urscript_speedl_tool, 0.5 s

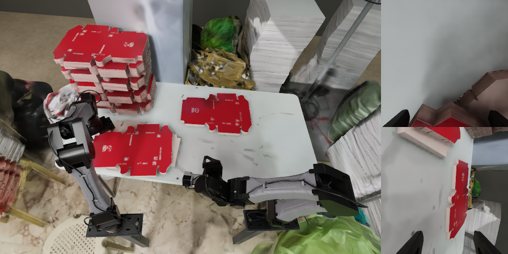R 74 778 348, -23 47 85, -3 -88 48, 58. L -420 868 544, -9 99 13, 82 1 57, 88. Camera 907, 1 83 56, 100 -1 0

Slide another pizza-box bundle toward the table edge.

speedl(in_tool([0.083, -0.053, -0.078, -0.16, 0.21, -0.08]), a=5) # right
rq_move(95) # right
speedl(in_tool([-0.104, 0.073, -0.006, -0.01, -0.02, 0.08]), a=5) # left
rq_move(14) # left
